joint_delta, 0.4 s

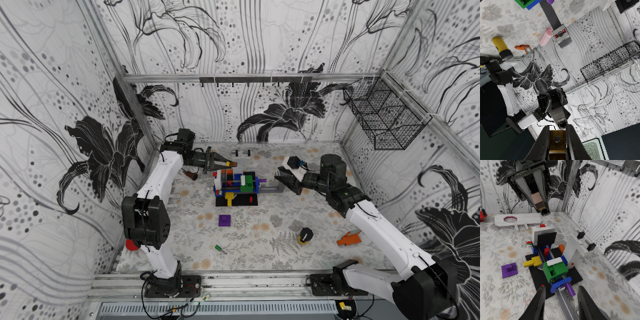R joints 20 67 56 -11 -36 -26, 304 -88 298, 50 81 -30, 87 -45 21, 35. L joints -7 102 95 -61 74 -83, 352 103 293, 0 -96 -29, 86 -14 49, 15. Camera -129 58 895, 64 0 -77, -1 -100 -1

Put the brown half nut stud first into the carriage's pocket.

R565621598594429386499 L501500508495498507485
